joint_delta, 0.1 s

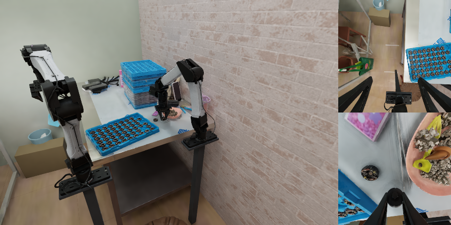R joints 19 102 64 -53 0 30, 284 -216 34, -2 -1 -100, -20 -98 2, 30. L joints 14 77 99 -84 6 10, 275 355 313, 47 0 -88, 2 -100 1, 95. Camera -662 256 652, 77 -42 -48, -48 -88 0

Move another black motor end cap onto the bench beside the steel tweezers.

R506485511483502510494
